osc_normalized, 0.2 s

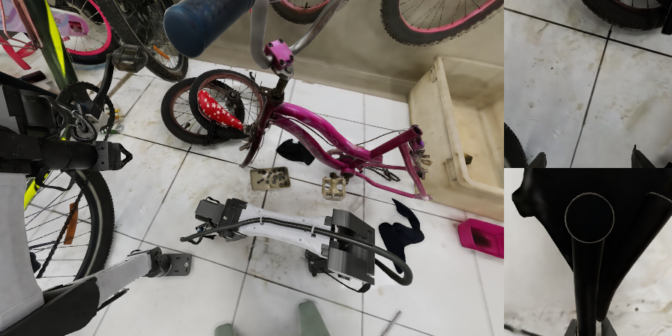R 122 56 55, 3 8 -100, 98 20 4, 15. L 276 351 307, 46 -2 -89, -2 -100 1, 58. Camera 50 -2 715, 42 -2 -91, -2 -100 1

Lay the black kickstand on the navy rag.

[0.003, -0.007, 0.009, 0.000, 0.000, 0.000, 1.00, 0.000, 0.000, 0.000, 0.000, 0.000, 0.000, -0.27]
